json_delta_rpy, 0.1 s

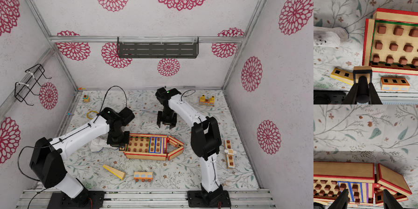R 340 -102 122, -5 11 -99, -10 -99 -10, 54. L 225 126 128, 0 1 -100, 2 -100 -1, 17. Camera -130 -65 890, 63 1 -77, 0 -100 -1

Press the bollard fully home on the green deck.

{"right": {"position": {"x": 9.4, "y": -8.7, "z": 1.7}, "rotation": {"roll": 0.5, "pitch": -2.0, "yaw": -0.4}, "grip": 0.46}, "left": {"position": {"x": 6.9, "y": -9.4, "z": 1.1}, "rotation": {"roll": -0.6, "pitch": -0.3, "yaw": -0.6}, "grip": 0.00}}
